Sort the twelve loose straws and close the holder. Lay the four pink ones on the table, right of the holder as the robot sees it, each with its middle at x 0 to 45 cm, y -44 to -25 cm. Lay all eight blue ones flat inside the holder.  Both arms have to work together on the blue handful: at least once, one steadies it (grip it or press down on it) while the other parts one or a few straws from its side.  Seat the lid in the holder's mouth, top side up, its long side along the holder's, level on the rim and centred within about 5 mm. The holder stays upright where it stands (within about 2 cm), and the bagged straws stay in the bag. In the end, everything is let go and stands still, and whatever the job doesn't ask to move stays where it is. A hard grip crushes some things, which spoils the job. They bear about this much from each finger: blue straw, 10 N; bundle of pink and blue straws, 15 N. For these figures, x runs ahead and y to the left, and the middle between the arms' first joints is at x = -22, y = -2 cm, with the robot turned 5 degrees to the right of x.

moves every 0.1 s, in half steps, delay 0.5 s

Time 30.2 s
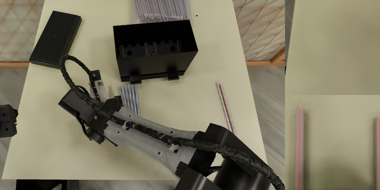C568 R479651302486585551597502523080 L427621285496586551599498511017

R506514495
R508518494496500495500
R508518494496500495500
R506514495
R508520494496500495500
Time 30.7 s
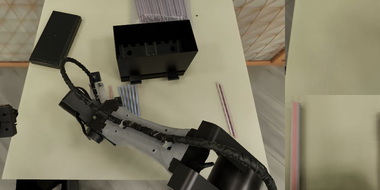C568 R479653302487586550597501523080 L427621285496586551599498511017

R500500500500500500500
hold
hold
hold
R502500499500500500460
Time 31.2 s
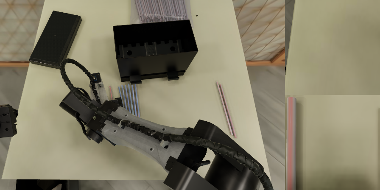C568 R479655302488586550597500523080 L427621285496586551599498511017

R502500499500500500460
R502500499500500500460
R502500499500500500469
R502500499500500500480
R502500499500500500495
hold
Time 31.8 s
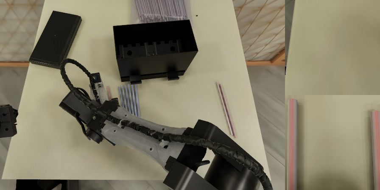C568 R479655302488586550597500523050 L427621285496586551599498511017

hold
hold
R506498488499502498500
R512494479
R521484455
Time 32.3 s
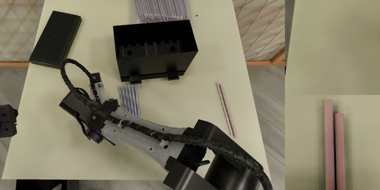C568 R479655302488586550597500523012 L427621285496586551599498511017

R530474433498500497500
R543456443496498498500
R551440467499498498500
R548440494501502502500
R542452506
R532476506
R525490504
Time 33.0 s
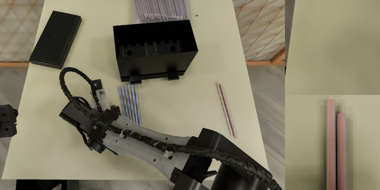C568 R481654293489587549597499524012 L427621285496586551599498511017

R519496498
R516494498
R514492499
R516492501
R511492502
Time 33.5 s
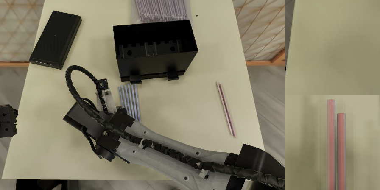C568 R486646293487585550597501523012 L427621285496586551599498511017

R506494501
hold
hold
hold
hold
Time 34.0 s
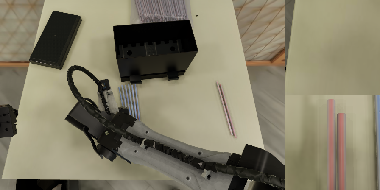C568 R487645293489586550597499523012 L427621285496586551599498511017

hold
R504498502501498504500
R509498506
R528494511504496505500
R540492520505494506500
R569492523504492505500
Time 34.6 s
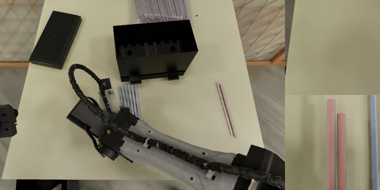C568 R488645293489586550597499523012 L427621285496586551599498511017

R586492528504490505500
R609494529505488504500
R621496529505486504500
R629498529504486502500
R628496532504484502500
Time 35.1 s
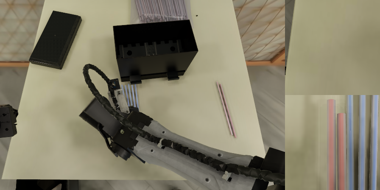C568 R495646293488587549597499525012 L427621285496586551599498511017

R627496533505484504500
R628498532505482504500
R626498536507486502500 L504500502503496500490
R623496538508488501500 L505500504506492501490
R605502541511492502500 L521506502511484502500
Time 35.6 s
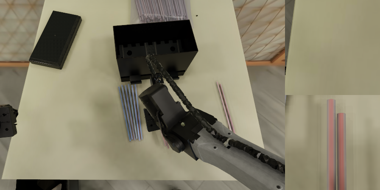C568 R525646298489587548597500524012 L427621285496586551599498511017

R593508541514496502500 L536512501514478502500
R558526531511496502500 L558518497520476500500
R535546524507498502500 L565518497524470502500
R512550509500498503500 L574520495528468501500
R500544503495498504500 L575518497531466502500
